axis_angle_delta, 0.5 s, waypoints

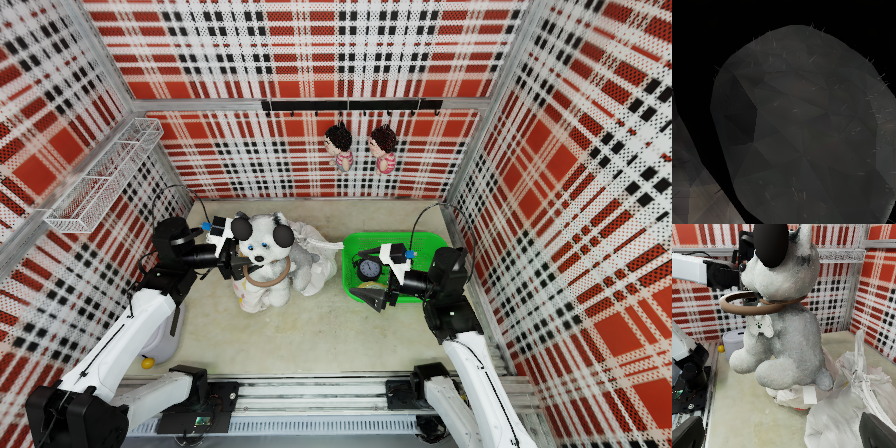R 191 -122 341, 25 97 -4, 97 -25 0, 91. L 243 103 353, 12 -99 -3, -99 -12 2, 62. Camera -125 -64 887, 64 -1 -77, -1 -100 0

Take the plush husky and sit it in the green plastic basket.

right position: 0.0 0.0 0.0; gripper: 9.2
left position: -1.4 -6.3 -0.4; rotation: -0.15 -0.13 -0.98 9.0; gripper: 3.4
